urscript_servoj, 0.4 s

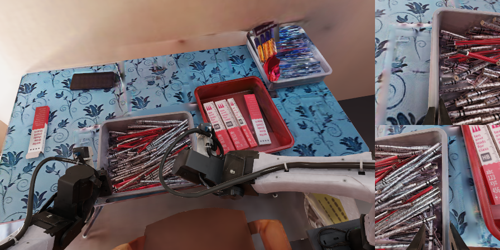R joints 63 117 86 -34 32 63, 292 -13 92, 64 10 -76, -6 -98 -18, 29. L joints -29 82 26 14 -16 -21, 323 272 56, 76 -11 -65, -5 -99 10, 3. Camera 44 63 709, 51 -10 -86, -19 -98 0
servoj([1.1042, 2.0359, 1.4974, -0.5865, 0.5599, 1.0966]) # right
rq_move(176) # right
servoj([-0.5113, 1.4374, 0.4516, 0.2403, -0.2734, -0.3748]) # left
rq_move(246) # left

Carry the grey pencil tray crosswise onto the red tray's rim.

servoj([1.1027, 2.0716, 1.4678, -0.5605, 0.5636, 1.1079]) # right
rq_move(255) # left
